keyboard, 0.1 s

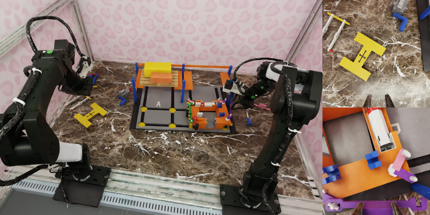R 332 659 619, -46 87 17, 30 -3 96, 31. L -293 538 567, 7 91 42, 99 0 -16, 16. Camera 746, 0 74 67, 100 0 0

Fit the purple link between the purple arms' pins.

R> x31 L> x1
